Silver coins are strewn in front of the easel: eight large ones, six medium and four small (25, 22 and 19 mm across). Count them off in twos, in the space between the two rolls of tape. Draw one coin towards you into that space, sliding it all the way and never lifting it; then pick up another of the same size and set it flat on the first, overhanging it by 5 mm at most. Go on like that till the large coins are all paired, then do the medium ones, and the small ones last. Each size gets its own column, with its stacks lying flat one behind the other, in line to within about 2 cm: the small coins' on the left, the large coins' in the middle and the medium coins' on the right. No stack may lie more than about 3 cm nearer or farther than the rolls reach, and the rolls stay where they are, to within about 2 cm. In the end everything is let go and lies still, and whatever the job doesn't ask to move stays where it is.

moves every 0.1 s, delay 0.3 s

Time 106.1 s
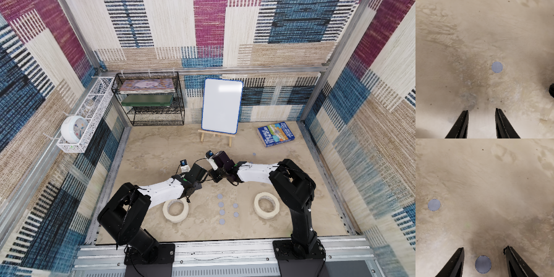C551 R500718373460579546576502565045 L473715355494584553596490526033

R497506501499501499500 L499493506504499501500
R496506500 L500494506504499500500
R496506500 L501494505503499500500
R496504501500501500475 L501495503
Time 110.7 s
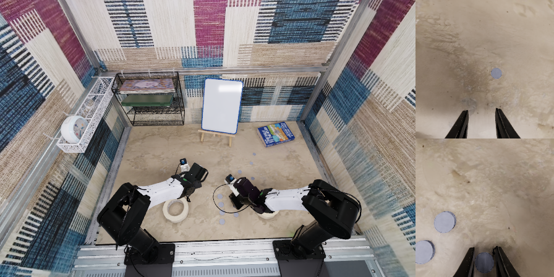C551 R524723342461581544576502565021 L472713357493582556596490527033

R503502500
R502502500
R502502499
R501502499
R502502499
R502502500
R501502499
R501502499
R501502499
R501501500
R501502499
hold
R496486505505500505516
R491471510510500510516
R488457513512501513509
R482443519514501516500
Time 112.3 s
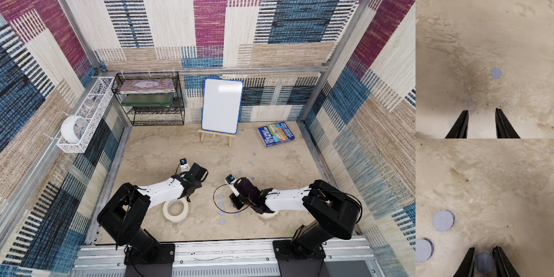C551 R524723342461581544576501565027 L472713357493582556596490527033

R480442525513502516500
R483449527510502513500
R489461535504505508500
R494467542500507504500
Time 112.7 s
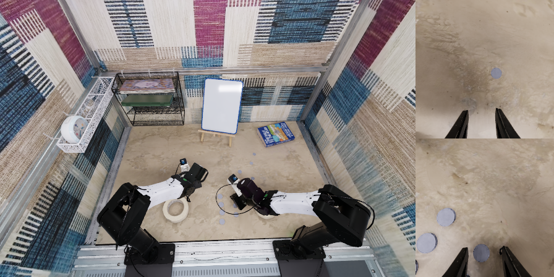C551 R525717342458576549577501564036 L472713357493582556596490527033

R497472548496509501500
R501479548492509498500
R505484547489509497500
R507486546488510497500
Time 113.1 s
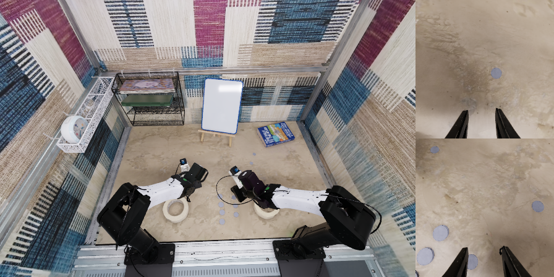C551 R527711352464578551583501556036 L472713357493582556596490527033

R507487544487510497500
R508488543486510498500
R507488538487509499500
R507489534488509500500
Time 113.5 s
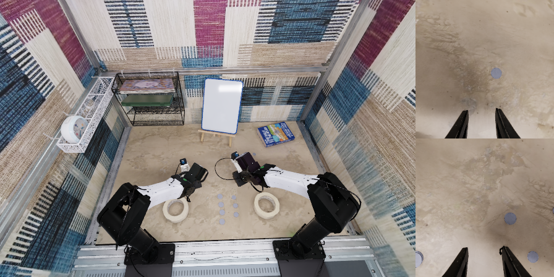C551 R532711366478588542589500545036 L472713357493582556596490527033

R503498523490506500500
R499506517491504500500
R496507510494502502500
R493502510498502504500
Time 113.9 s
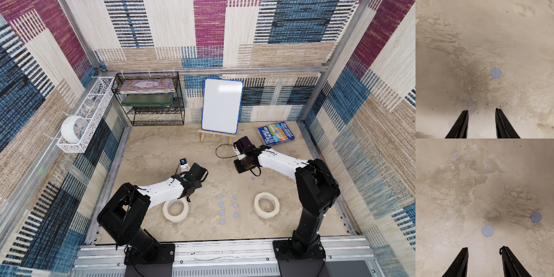C551 R537711376488595530593500536036 L472713357493582556596490527033

R490495513502501505500
R488491516504501506500
R488491517505501506500
R487490518505501507500
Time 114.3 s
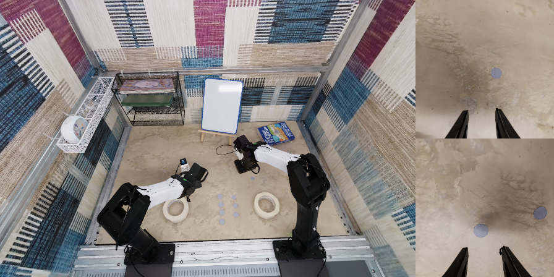C551 R540716374493598520594499535036 L472713357493582556596490527033

R487488519506501507500
R487488519506501507500
R487488519506501507500
R487488519506501507500
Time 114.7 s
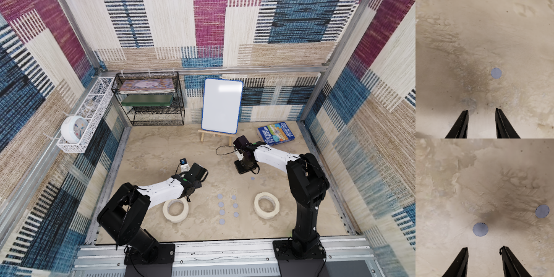C551 R540717373494598519594499535036 L472713357493582556596490527033

R488489518506501506500
R491492514505501505500
R495496508503500503500
R498499504
hold
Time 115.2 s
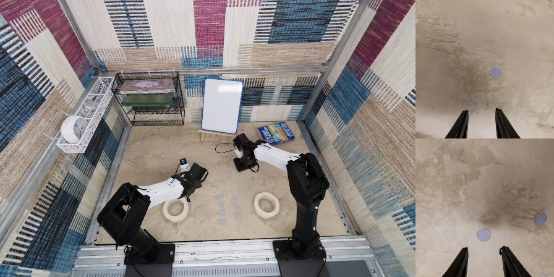C551 R537714377489597523594502534036 L472713357493582556596490527033

hold
hold
hold
R500505499499500499500
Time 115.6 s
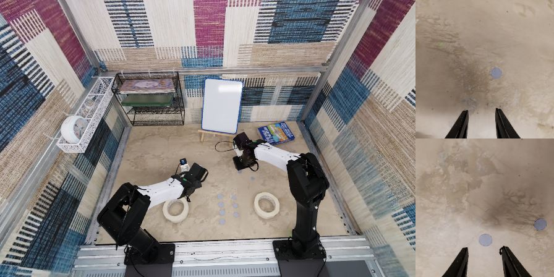C551 R536714378488596524594503534036 L472713357493582556596490527033

R501511498497500498500
R502516496496500498500
R502519495495500497500
R503517494495500497500
R502516494496500497500
R502512495497500498500
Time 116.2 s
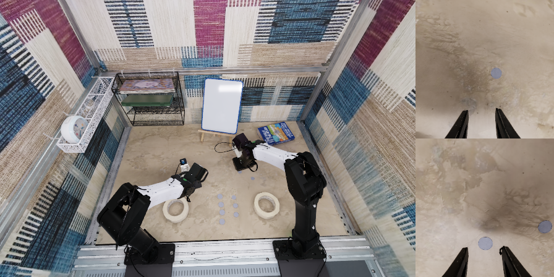C551 R537718378490597521594503534036 L472713357493582556596490527033

R502510496497500498500
R502508496
R502507496
R501504497
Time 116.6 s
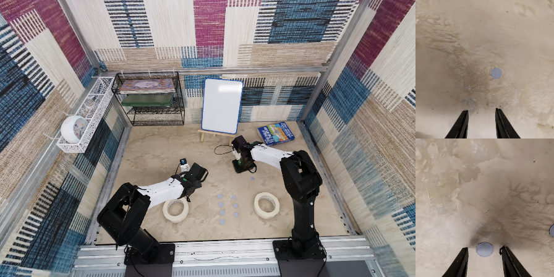C551 R537722377492598518594502534036 L472713357493582556596490527033

R501503497
R501503497
R502503496
R502503496
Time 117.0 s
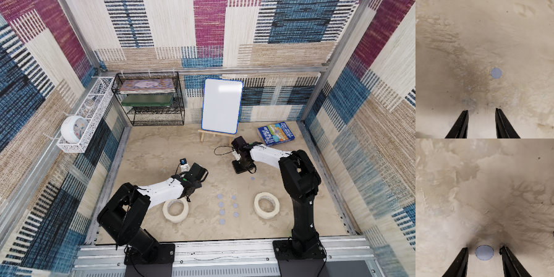C551 R537724377492598517594502533036 L472713357493582556596490527033

R502503496
R502503496
R502503496
R502503496
R501502497
R501502497
R501502497
R502502497
R502502498499500499477
R502502498499500499477
R501502497498500500487
R500502497498500500493
R500502497498500500493
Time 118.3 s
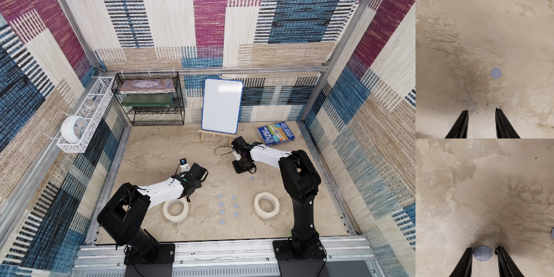C551 R538724377493598517594501533021 L472713357493582556596490527033

R499502497498500500493
R498489500501500502490
R497476503505500503490
R495464504508500505490
R493452505511500507490
R490450502512500508490
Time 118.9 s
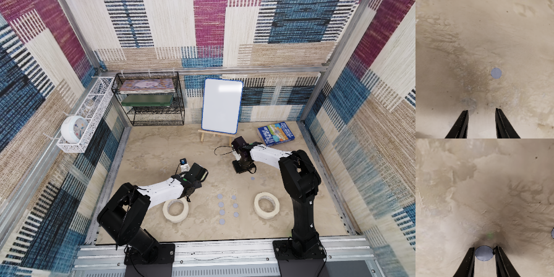C551 R538724377493598517594501533021 L472713357493582556596490527033

R487454497511500507490
R481468478508501507490
R475478463506501506490
R472481449505503507490
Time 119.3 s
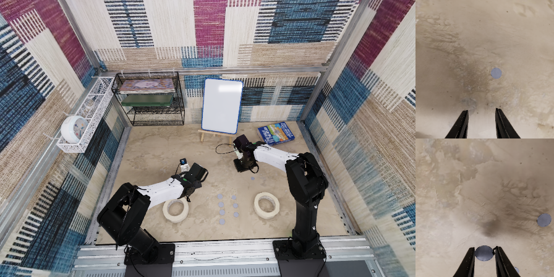C551 R538715375490597523595502532021 L472713357493582556596490527033

R468478446507504508490
R469477453508506510490
R471477460507507510490
R478487475505507507490
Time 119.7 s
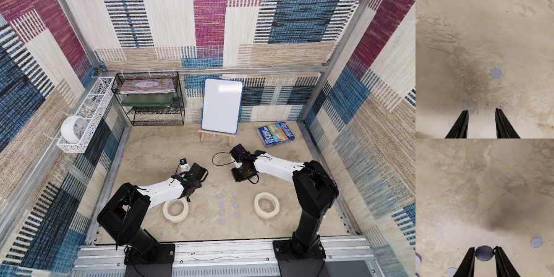C551 R532715356488597521594504534021 L472713357493582556596490527033

R484497485503507504490
R490500496502506502490
R493498503503504502490
R494498507503502501490
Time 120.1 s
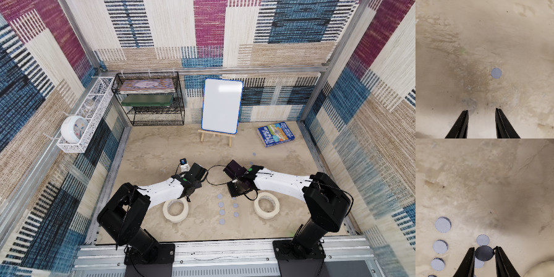C551 R526715342486597521595507531021 L472713357493582556596490527033

R494498507503501501490
R494496506503501501490
R493494507504500502490
R493492507504500503490
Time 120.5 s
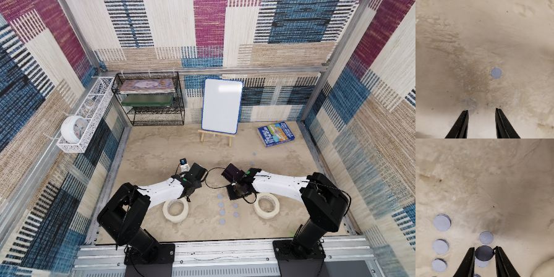C551 R526717340488597520596506528021 L472713357493582556596490527033

R493492507504500503490
R493492507504500503490
R493492507504500503490
R494492506504500502490
R494492505503500502490
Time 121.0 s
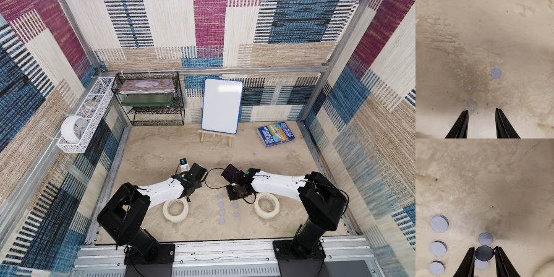C551 R526717340488597520596506527021 L472713357493582556596490527033

R495493504502500502490
R496493504
R496493504
R497494503
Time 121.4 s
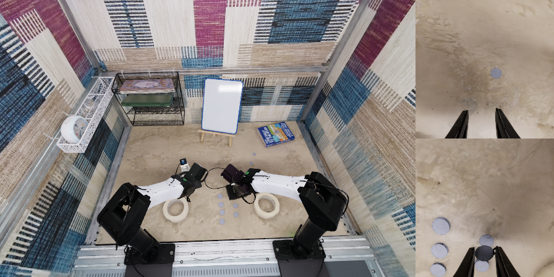C551 R525717341488597522596506528021 L472713357493582556596490527033

R498496502
R500497501
hold
hold
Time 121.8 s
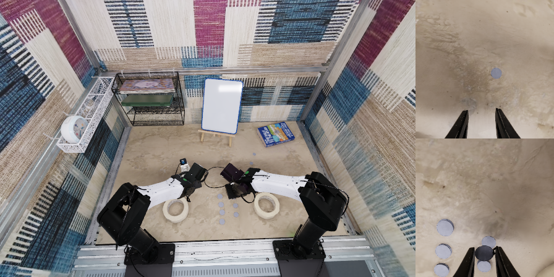C551 R524716342487596523596507528021 L472713357493582556596490527033

hold
hold
hold
hold
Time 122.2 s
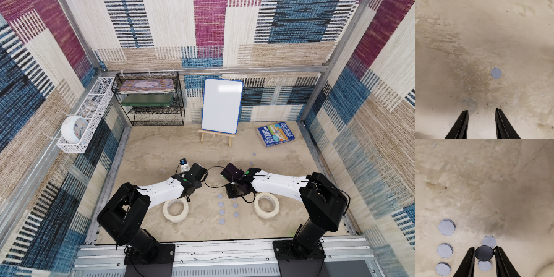C551 R524715342486596523596507528021 L472713357493582556596490527033

R502510498498499497490 L502496508501500499510
R505519498496499495490 L503493516502500499510
R506523497495499493490 L507492532502500500505
R506526496494499493490 L508496545500501501500
R505522495495499494490 L508505548497501503500
R505517496496499495490 L506511544495502504500
